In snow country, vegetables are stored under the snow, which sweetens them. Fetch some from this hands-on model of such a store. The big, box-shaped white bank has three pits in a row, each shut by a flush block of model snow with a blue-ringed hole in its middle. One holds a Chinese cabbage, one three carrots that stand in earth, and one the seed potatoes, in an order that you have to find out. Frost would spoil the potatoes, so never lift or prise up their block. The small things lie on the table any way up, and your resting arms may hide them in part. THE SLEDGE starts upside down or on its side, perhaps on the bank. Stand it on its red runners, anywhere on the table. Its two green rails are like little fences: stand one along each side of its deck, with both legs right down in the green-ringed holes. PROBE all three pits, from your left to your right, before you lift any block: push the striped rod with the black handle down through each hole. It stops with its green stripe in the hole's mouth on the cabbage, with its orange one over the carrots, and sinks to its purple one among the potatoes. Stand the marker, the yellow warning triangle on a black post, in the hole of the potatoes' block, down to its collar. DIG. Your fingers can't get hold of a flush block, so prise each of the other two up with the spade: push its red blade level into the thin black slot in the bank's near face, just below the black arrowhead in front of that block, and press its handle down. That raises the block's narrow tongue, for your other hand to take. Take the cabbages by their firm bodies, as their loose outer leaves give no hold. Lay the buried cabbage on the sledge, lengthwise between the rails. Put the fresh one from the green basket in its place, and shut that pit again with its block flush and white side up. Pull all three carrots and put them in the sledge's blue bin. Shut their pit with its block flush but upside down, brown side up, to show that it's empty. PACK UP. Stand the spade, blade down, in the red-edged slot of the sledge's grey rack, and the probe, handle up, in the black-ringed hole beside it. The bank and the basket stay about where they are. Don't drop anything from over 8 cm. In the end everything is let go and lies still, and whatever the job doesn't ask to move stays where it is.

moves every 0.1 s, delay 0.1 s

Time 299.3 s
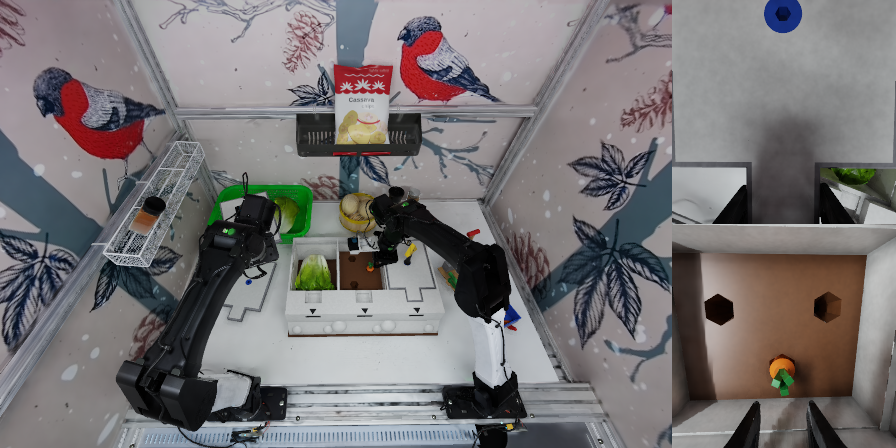C550 R529698372477597502499498600033 L446658352482587547593500536046

R488516497497500503500
R489513496496500503500
R489510497497500503500
R489509497497500503500
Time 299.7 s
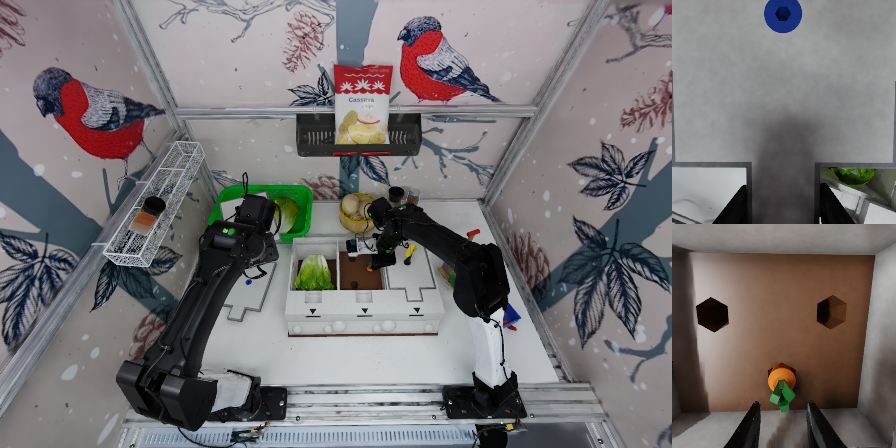C550 R529700372477597502499498600033 L446658352482587547593500536046

R489509496497500503500
R489509496496500503500
R491508496497500503500
R494505497497501502500
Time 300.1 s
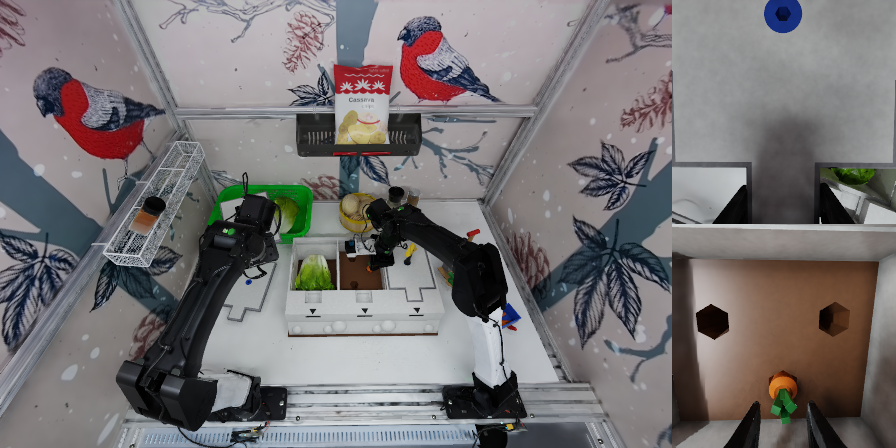C550 R527702372476597500498499600033 L446658352482587547593500536046

R497500499
hold
hold
hold
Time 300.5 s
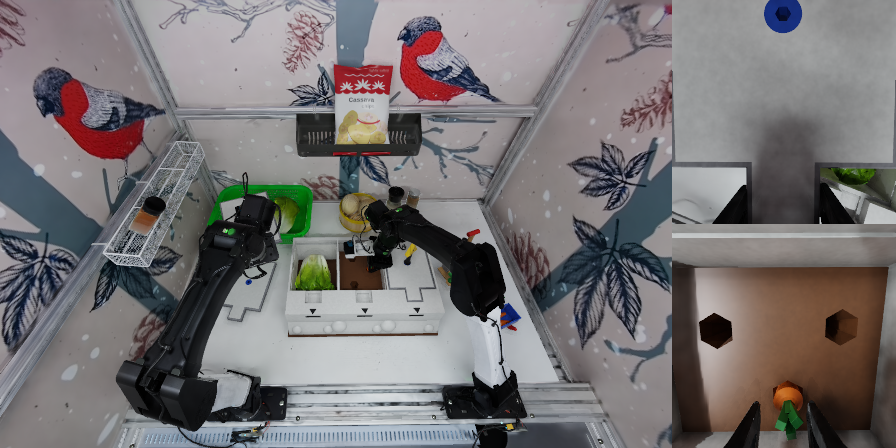C550 R526702371474597499499501600033 L446658352482587547593500536046

hold
R500499501501500500467
R500499502501500500467
R500499501501500500485
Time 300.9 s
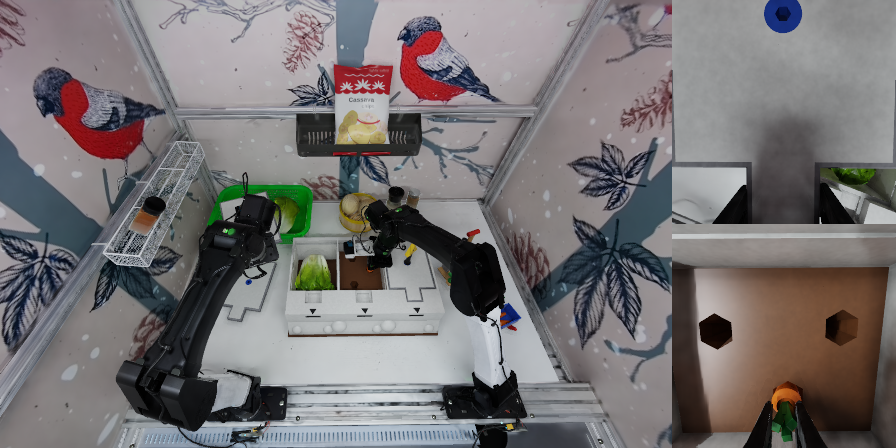C550 R526703371474597499499501600016 L446658352482587547593500536046

R501499501501500500485
R501499501501500500485
R502493498499500499490
R504488495498500498490
R505477494497500498490
R506470492497500497490
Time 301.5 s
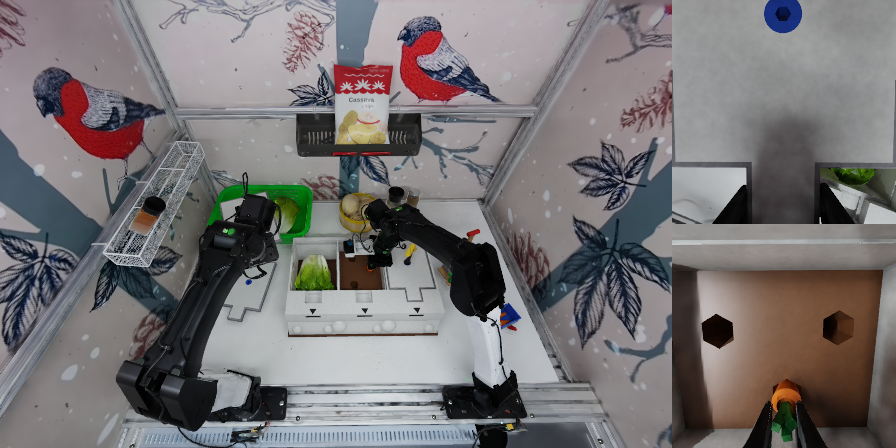C550 R526701372474597499499501600016 L446658352482587547593500536046

R508461489497499496490
R511456485497498495490
R519448477501496492490
R528443471504494489490
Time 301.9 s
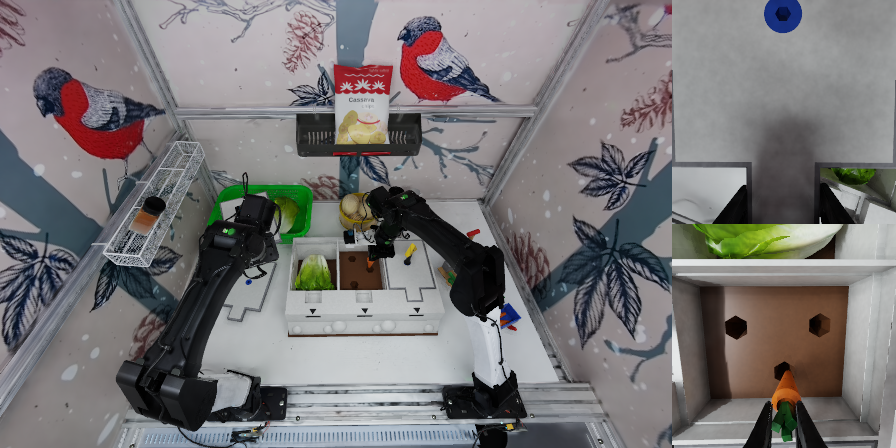C550 R526688371474596500499500600016 L446658352482587547593500536046

R548448465507493482490
R564445464511491479490
R578457464512491475490
R586474464510490472490
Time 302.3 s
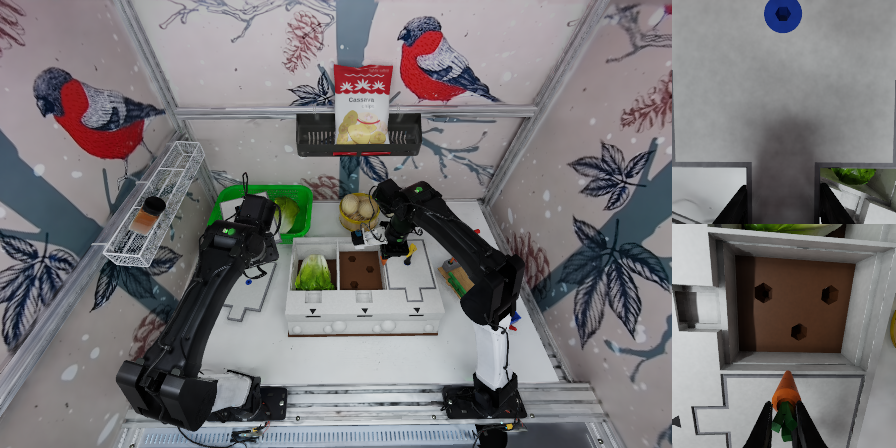C550 R536674363486599506493493600016 L446658352482587547593500536046

R589491468508491469490
R589498472507490468490
R589500475508490468490
R588499478509490468490
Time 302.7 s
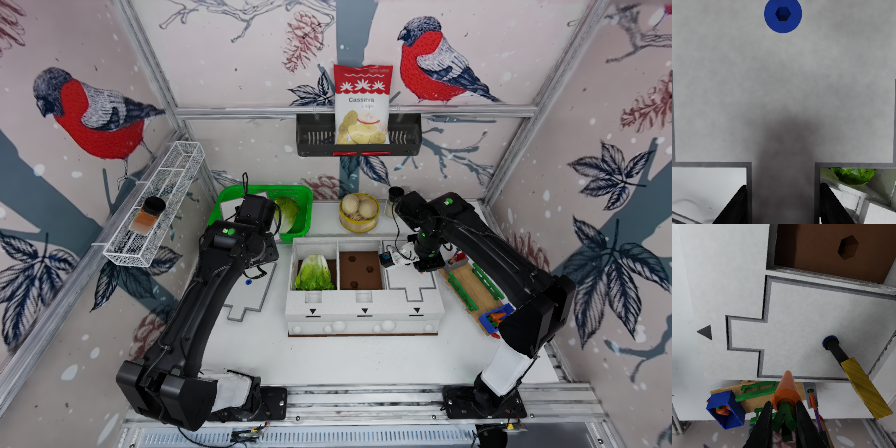C550 R559671351512599510482492598016 L446658352482587547593500536046

R586500480511490468490
R585501483511490467490
R584503484511490466490
R582504486511490465490
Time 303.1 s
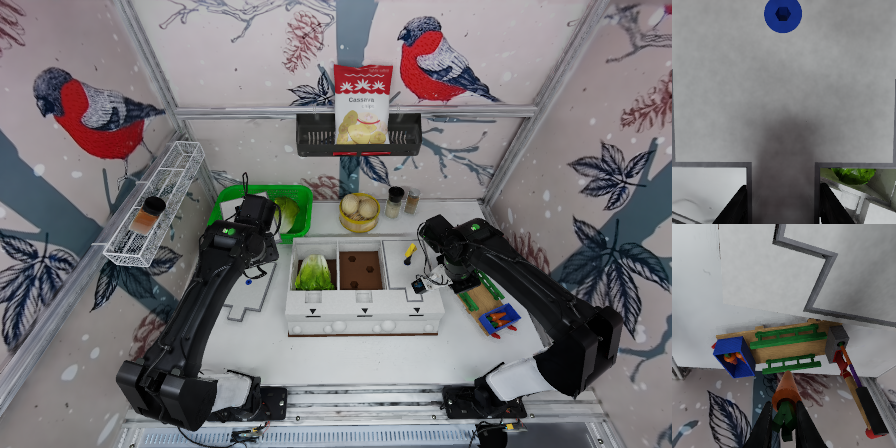C550 R584675342538591518472492596016 L446658352482587547593500536046

R578509486511491466490
R573512486510492467490
R558519489509495472490
R545523492508497477490
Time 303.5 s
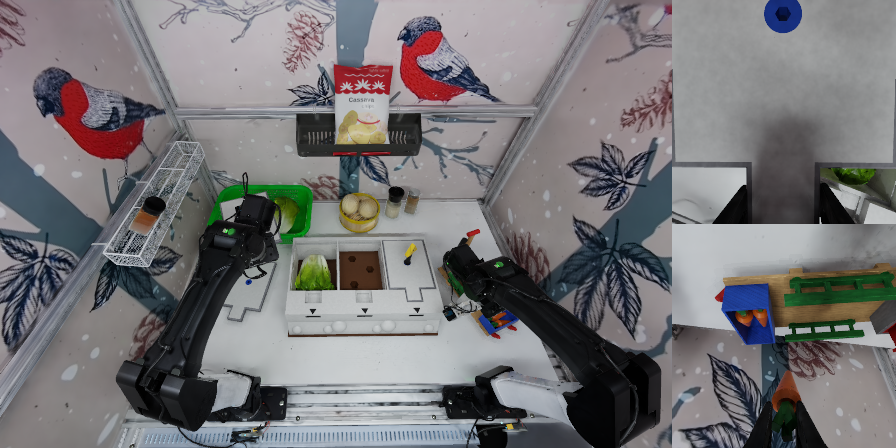C550 R607683333560576526465495594016 L446658352482587547593500536046

R527526499506498485490
R515528502506499491490
R509525504505500494490
R508525503503500494490
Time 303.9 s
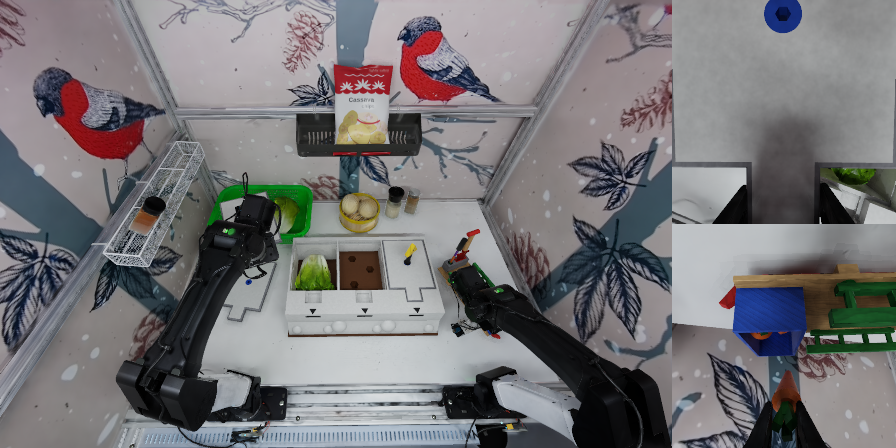C550 R614694330567568529462497593016 L446658352482587547593500536046

R508519501502501494490
R508514500501501494490
R509508498501501494490
R509507496500501494490
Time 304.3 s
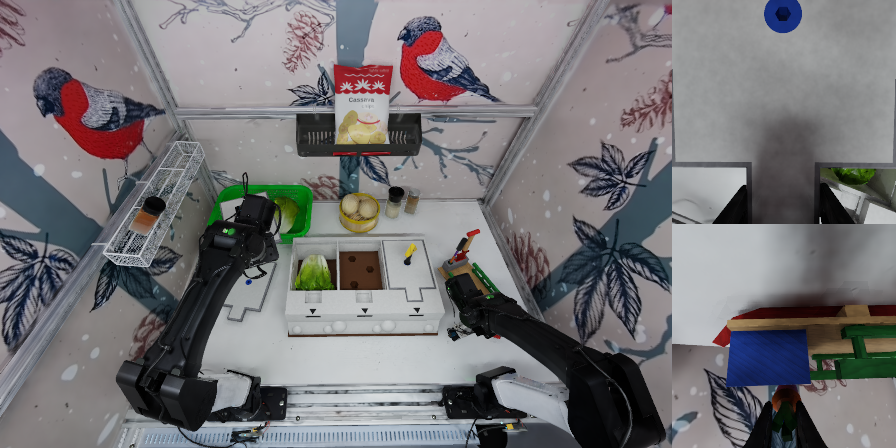C550 R614702331567568529462497593016 L446658352482587547593500536046

R510503495500501494490
R509499496500501494490
R509497497500501494490
R509496496500500494490
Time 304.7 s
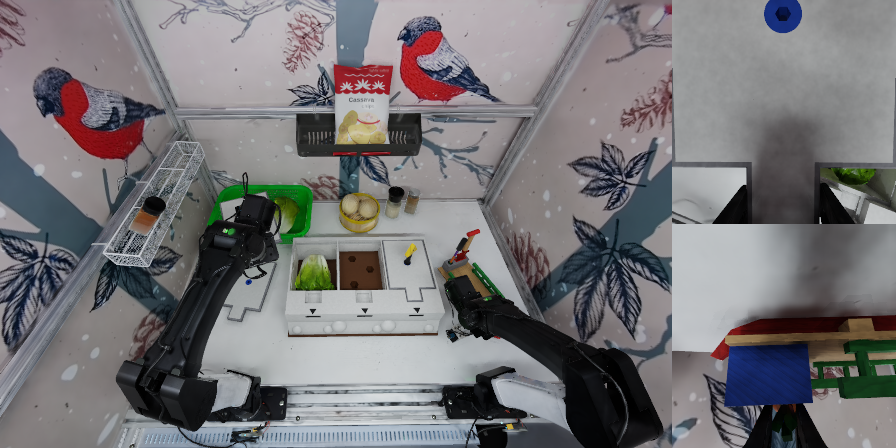C550 R614705331567568529462497593016 L446658352482587547593500536046

R509496496500501494490
R509496496500500494490
R508496496500500495490
R506496497500500496490
